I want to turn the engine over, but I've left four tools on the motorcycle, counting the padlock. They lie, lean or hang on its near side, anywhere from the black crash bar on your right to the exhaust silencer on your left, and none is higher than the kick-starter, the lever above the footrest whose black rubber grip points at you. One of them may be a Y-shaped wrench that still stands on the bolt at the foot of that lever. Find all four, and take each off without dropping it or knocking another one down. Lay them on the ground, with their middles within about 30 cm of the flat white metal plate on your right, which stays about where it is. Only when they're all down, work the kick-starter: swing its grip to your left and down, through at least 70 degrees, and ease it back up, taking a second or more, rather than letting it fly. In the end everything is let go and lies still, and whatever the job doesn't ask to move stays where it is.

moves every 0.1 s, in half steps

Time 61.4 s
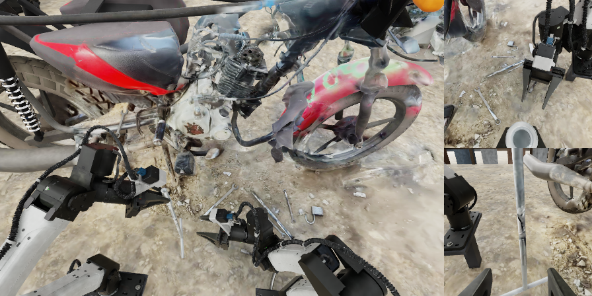C550 R489678321403512522522499598047 L472638324584551516515506401016

L522502494486506503490
L521502492488506501490
L518502494488504501490
L512502499488502503490
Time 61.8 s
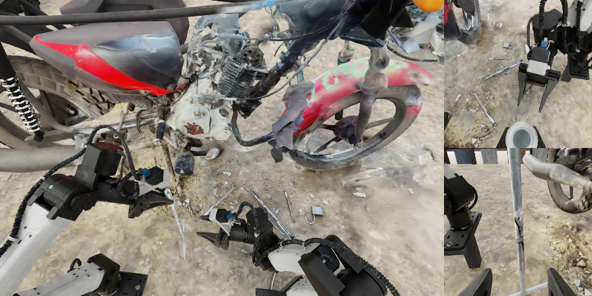C550 R489678321403512522522499598047 L474637323585551513512506401016

L508504501488502503490
L506506499488502503490
L506506499488502503490
L506504497488502503490
L506504497488502503490
L506504497488502503490
L506504497488502503490
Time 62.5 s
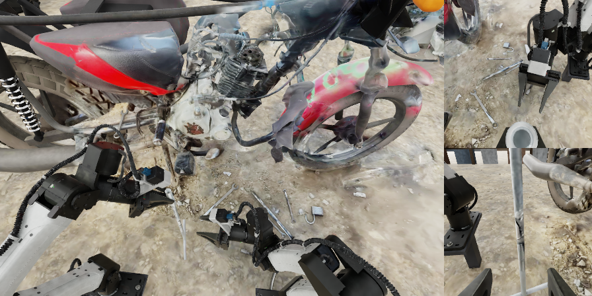C550 R489678321403512522522499598047 L475637323585552513512505401016

L506504497488502503490
L504506496490502503490
L501506492490500503490
L499506490492500503490
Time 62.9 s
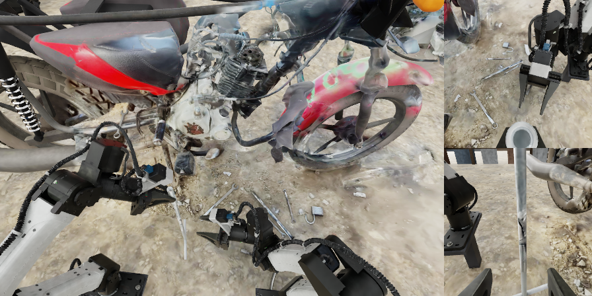C550 R489678321403512522522499598047 L476637324585552512511504401016

L499506490492500503490
L497506492492500503490
L497506492492500503490
L497506492492500503490
L497508492492500503490
L497508492492500503490
L497508492492500503490
L497508492492500503490
L497508492492500503490
L497508492492500503490
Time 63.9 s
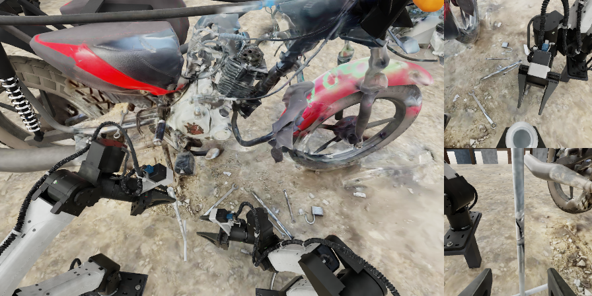C550 R489678321403512522522499598047 L476637324585552511511504401016

L497506492494500503490
L497504494
L500502496
hold
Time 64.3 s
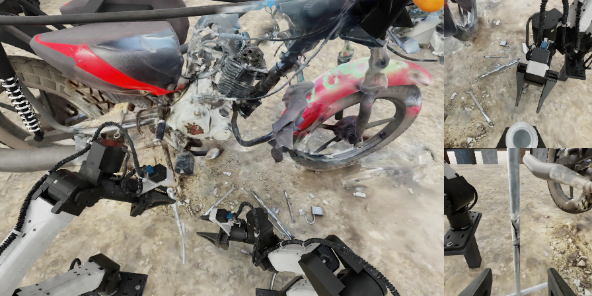C550 R489678321403512522522499598047 L475638323584553510511502401016

hold
R482504502500494498500
R462508504498490496500
R443510509500486496496
R433500516504486498500
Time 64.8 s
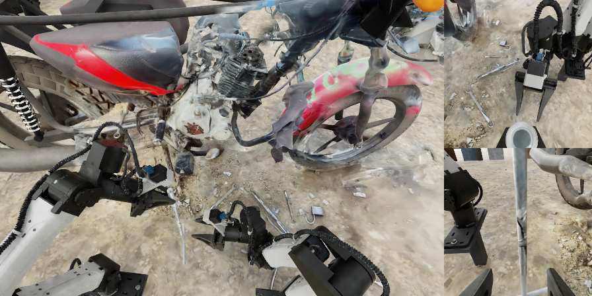C550 R483682320403516516516502599045 L476638323584553510511501401016

R451494517506490499500
R457494516506492499495
R461496514506494499495
R459498514506492497500
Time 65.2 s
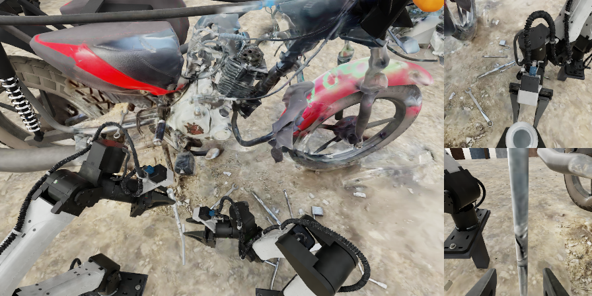C550 R477682321402516510511502599039 L476638323584553510511501401016

R465498511506494497500
R471498513506494497500
R475504510502496496500
R477508510502496496500
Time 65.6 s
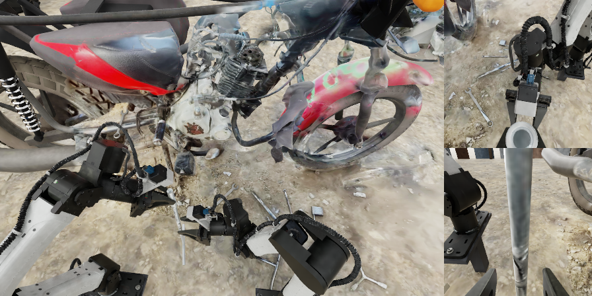C550 R473682322402516508508500600039 L476638323584553510511501401016

R483508508
R483508508
R481506508502496496500
R479504510
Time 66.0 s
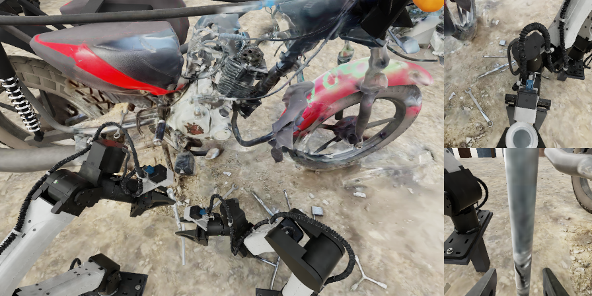C550 R471683322402517506507501600039 L476638323584553510511501401016

R483502510
R489504507
R493506507500500496461
R493506509500500496461
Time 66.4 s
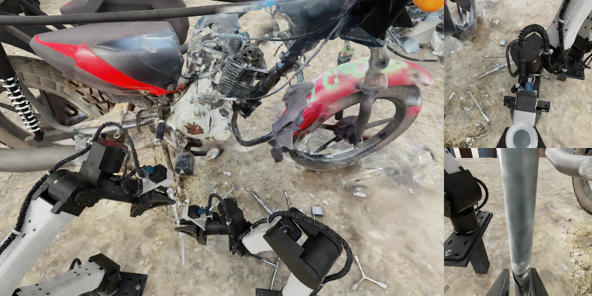C550 R470683322402516506506500600014 L476638323584553510511501401016

R493504509500500496483
R495504507500500496490
R493504507500500496489
R495504507500500496489
R495504507
R495504507
R495504507
R493504507
R495506507
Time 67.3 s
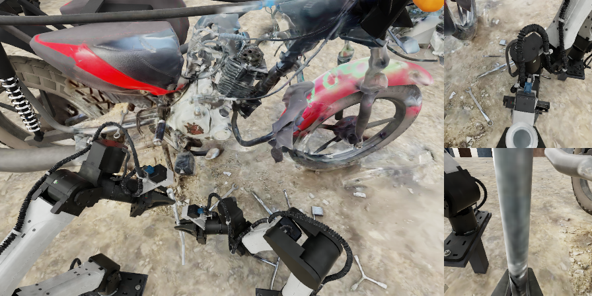C550 R469683323402517506506500600011 L475638323584554510512501401016

R494504505
R496504504
R496504504
R496504504
R496504504
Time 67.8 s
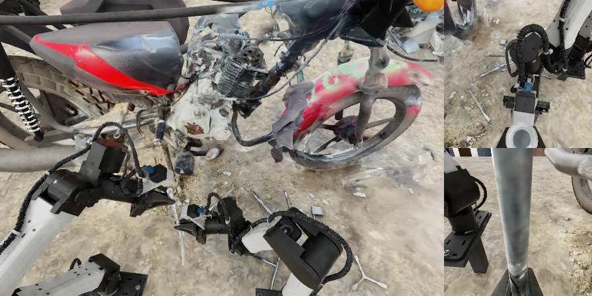C550 R469683323402517506506500600011 L475638323584554510512501401016

R496504504
R498504502
R498504502
hold
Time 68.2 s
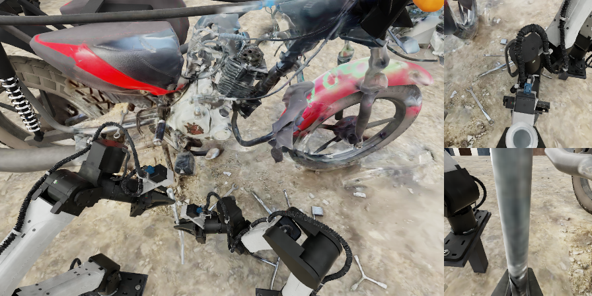C550 R469683323402517506506500600011 L475638323583554511512502401016

hold
L502498498498502498538
L502498498498502498537
L500502498498500498528
R496470500509498509490 L494518501496496504500
